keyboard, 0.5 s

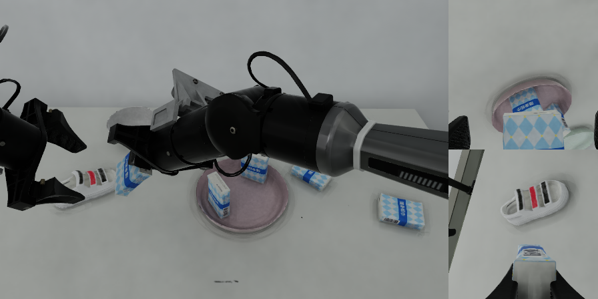R -120 336 323, -66 64 39, 75 62 25, 16. L -207 332 298, 39 87 30, -18 -25 95, 78. Camera 527, 0 70 71, 100 0 0

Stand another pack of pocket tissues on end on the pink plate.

R> d60 f5 w19 k1 e5 l9 x16 L> a1 r2 s1
